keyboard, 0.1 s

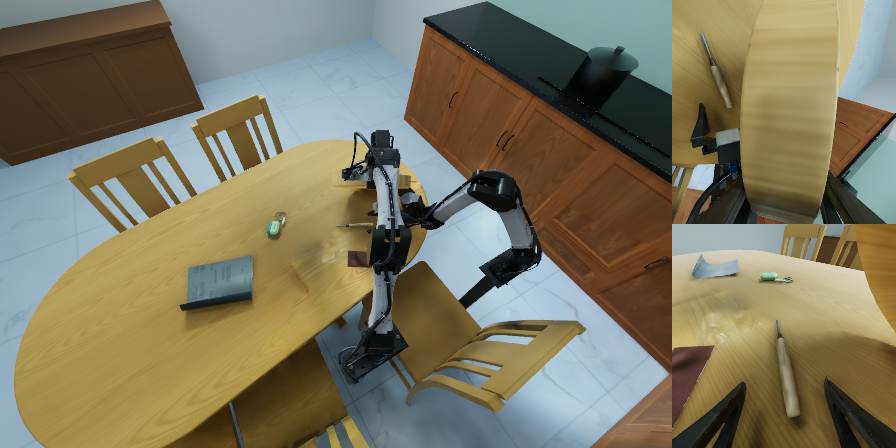R 141 975 646, -91 40 10, 11 0 99, 79. L 140 776 694, 4 87 49, 2 -49 87, 52. Camera 1007, 0 84 55, 100 0 0

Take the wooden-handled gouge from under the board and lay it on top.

R> a5 f2 s3 q1 L> x4
